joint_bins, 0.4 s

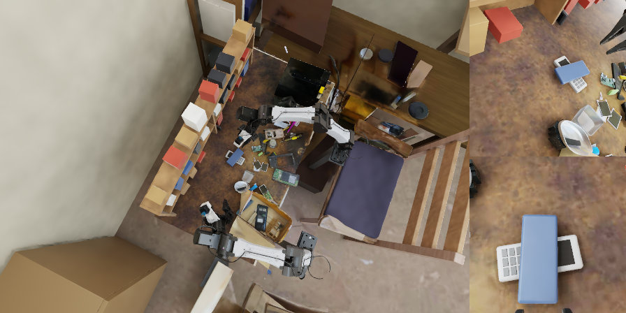R joints 16 138 123 -51 -34 -52, 509 -62 107, 17 64 -75, 97 -25 1, 25. L joints 12 115 102 -53 54 30, 475 268 214, 41 -74 -53, -64 -65 42, 73. Camera 386 287 1325, 10 -22 -97, -91 -41 0

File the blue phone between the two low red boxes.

136 134 107 160 135 144 199 128 128 128 128 128 128 199
